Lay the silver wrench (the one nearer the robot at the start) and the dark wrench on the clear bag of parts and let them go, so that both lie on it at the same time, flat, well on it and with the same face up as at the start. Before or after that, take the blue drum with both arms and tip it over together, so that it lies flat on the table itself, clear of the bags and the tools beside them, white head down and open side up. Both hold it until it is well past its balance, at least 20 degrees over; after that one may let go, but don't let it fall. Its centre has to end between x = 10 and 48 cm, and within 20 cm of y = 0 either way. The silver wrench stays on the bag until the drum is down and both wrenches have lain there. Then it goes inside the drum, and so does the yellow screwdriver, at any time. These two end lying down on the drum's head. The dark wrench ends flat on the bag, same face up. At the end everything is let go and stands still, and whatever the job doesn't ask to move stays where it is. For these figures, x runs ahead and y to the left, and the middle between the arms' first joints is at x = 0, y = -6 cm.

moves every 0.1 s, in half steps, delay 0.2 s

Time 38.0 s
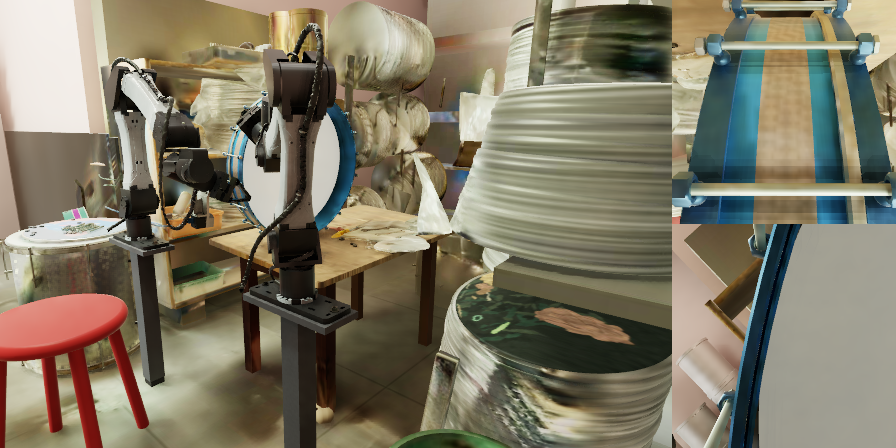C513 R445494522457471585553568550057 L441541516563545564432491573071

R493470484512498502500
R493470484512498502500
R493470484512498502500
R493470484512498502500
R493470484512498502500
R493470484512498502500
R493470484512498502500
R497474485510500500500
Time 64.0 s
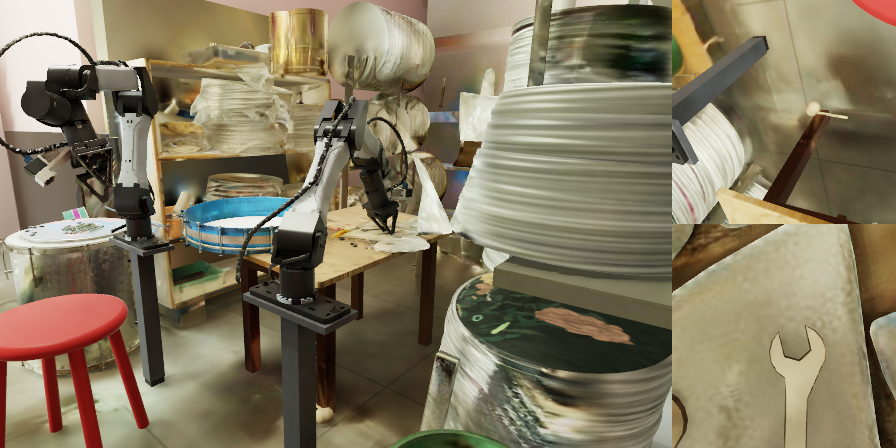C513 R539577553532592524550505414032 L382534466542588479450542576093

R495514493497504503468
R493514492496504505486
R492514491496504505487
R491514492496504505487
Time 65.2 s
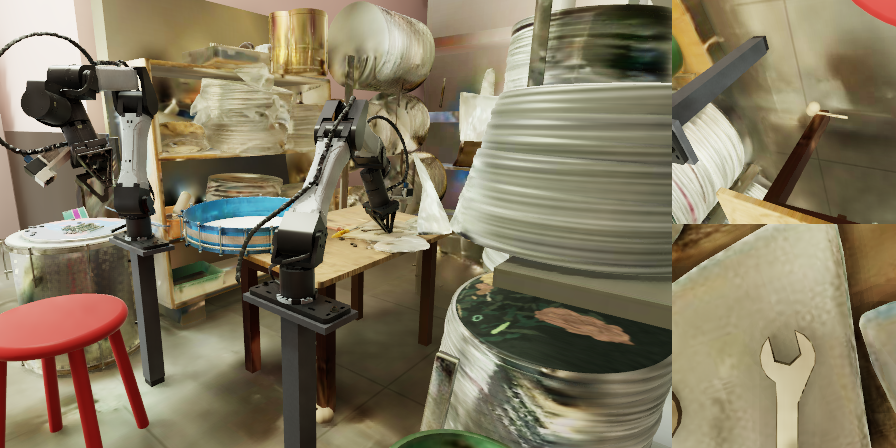C513 R538573552530593521550503413013 L382534466542588479450542576093

R448332476503496500490
R450372472
R428402480504492498490
R413428486506488499490
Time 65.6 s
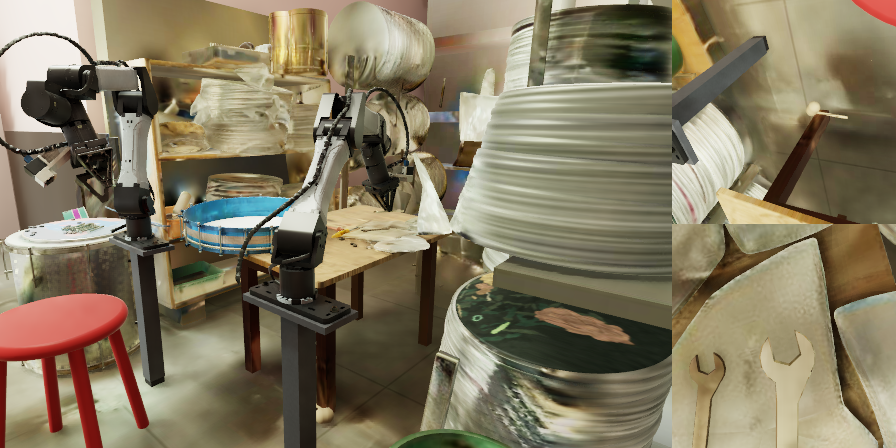C513 R536556551530593521551503414013 L382534466542588479450542576093

R399440488507484498490
R397442494510484498490
R399440501513484497490
R405438506515486497490
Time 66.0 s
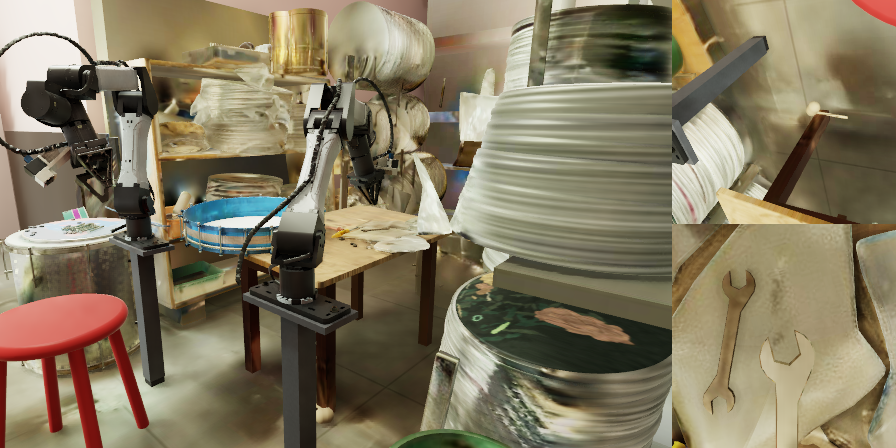C513 R522555548527594519558500419013 L382534466542588479450542576093

R405440506515486497490
R405442503515486497490
R405442503515486497490
R436442502515492497490
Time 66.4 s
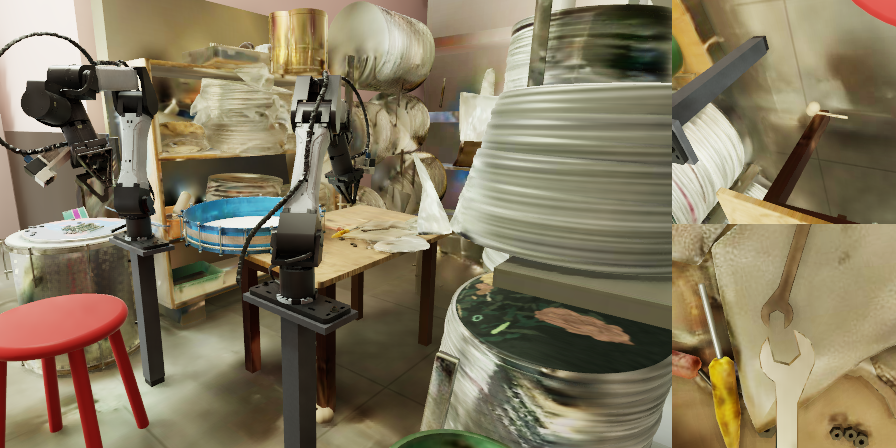C513 R507554548524595522566501425013 L382534466542588479450542576093

R436442502515494497490
R433446500515492497490
R417446497515490497490
R403444499515486497490
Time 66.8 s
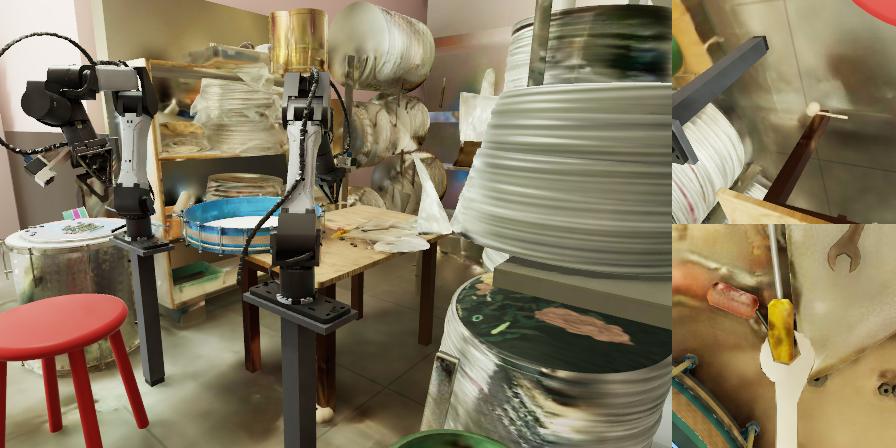C513 R496554548522595524571501430013 L382534466542588479450542576093

R405442500515486497490
R410442499515488497490
R443444497515494497490
R446454497515494497490
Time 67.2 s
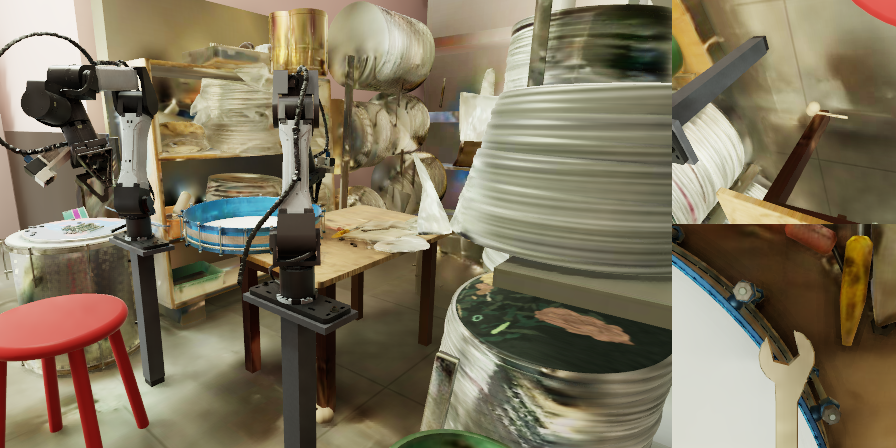C513 R479554548519595527579502438013 L382534466542588479450542576093

R441462496515492497490
R427466498515490497490
R433488500514492499490
R451510504516498500490
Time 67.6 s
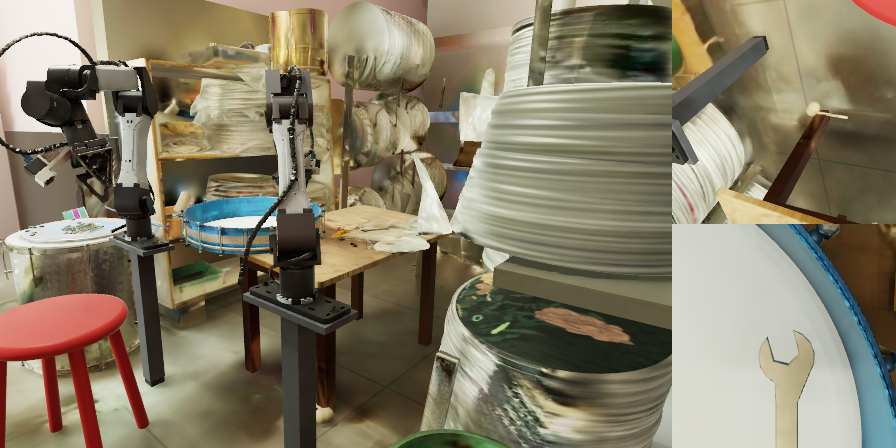C513 R468556546516594528583502445013 L382534466542588479450542576093

R476520504514504499490
R488530508514506499490
R490528515517504498490
R489534517517504498490
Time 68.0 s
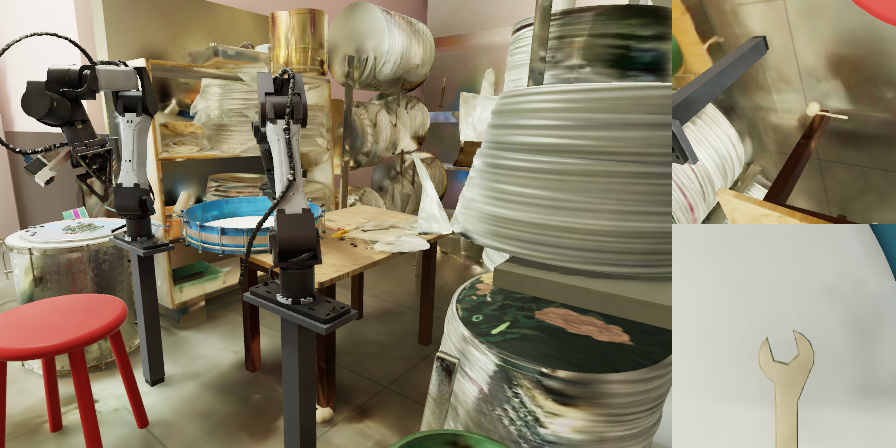C513 R464564545516595528584502446013 L382534466542588479450542576093

R490518515515504497490
R490514518513504497490
R490510518513504497490
R493514512511502496490
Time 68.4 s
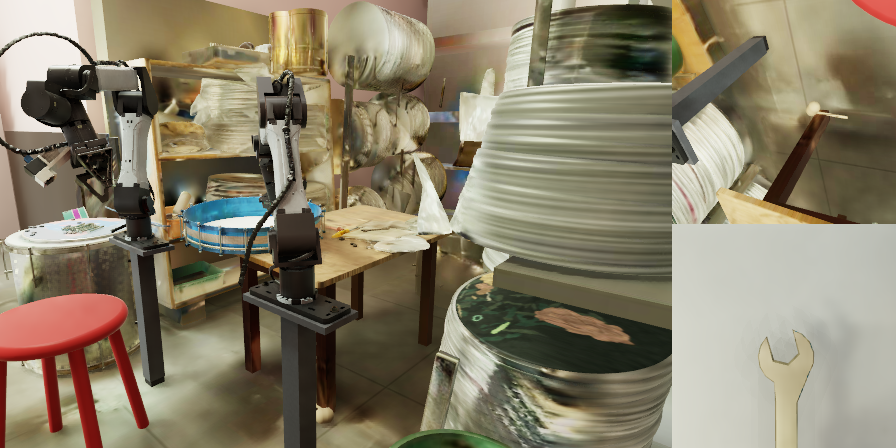C513 R463571545515594531584504446013 L382534466542588479450542576093

R494516508508502496490
R494510508508502496490
R492504509508502496490
R494502508508502496490
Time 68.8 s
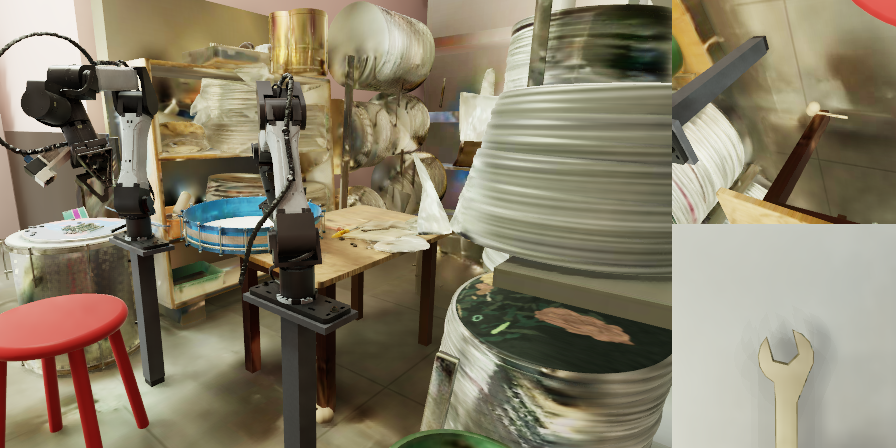C513 R463576546516594531584504446013 L382534466542588479450542576093

R492502507508502496490
R493504505505502497490
R493504502
R494504498
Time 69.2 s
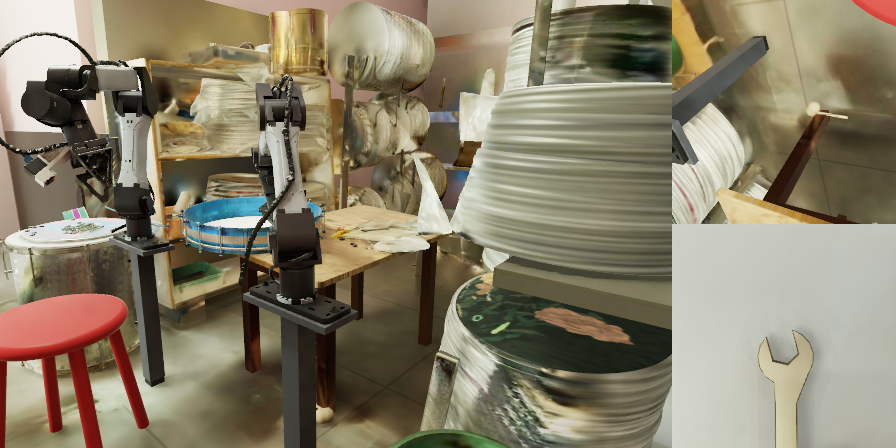C513 R463577547516593534584505446013 L382534466542588479450542576093

R494502495
R492502494
R492502494
R493502492
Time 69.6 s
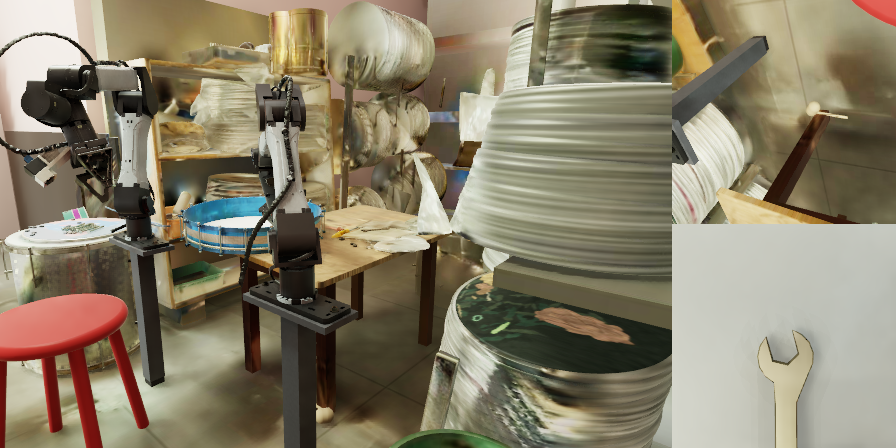C513 R463577548516592535584506446013 L382534466542588479450542576093

R493502492
R493502492
R493502492
R493502492
R493502492
R495502493
R497502495
R499502494
R499502494
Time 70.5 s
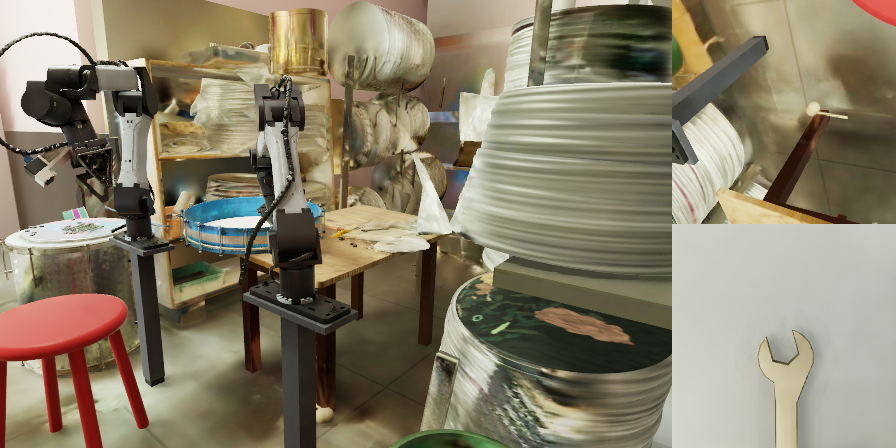C513 R462577547517592535583505445013 L382534466542588479450542576093

R499502494
R499502494
R501502496
R501502496
R501502496
R501502496
R501502496
R501502496
R500502497
R500502497
hold
R501488496500500500521
R500476497500500500521
R501454498500500500518
R502430507
R506386515506500502500
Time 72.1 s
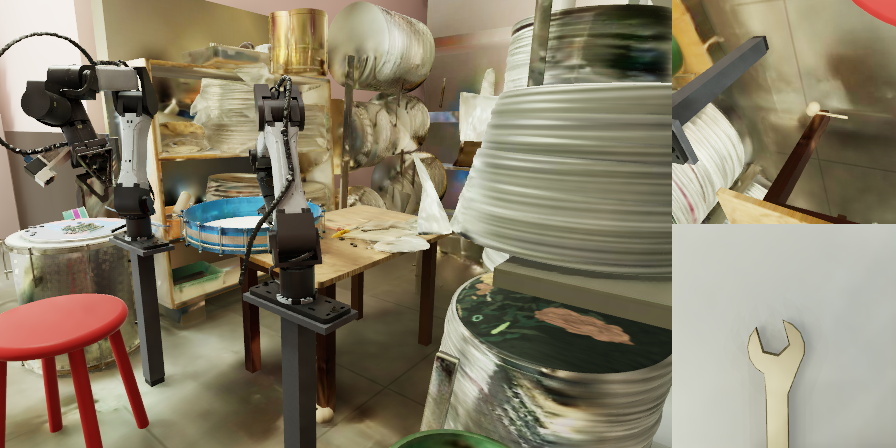C513 R463578545518593531584502445033 L382534466542588479450542576093

R508344525512500502500
R508358525515500504500
R527354517512502504500
R548360508507502508500
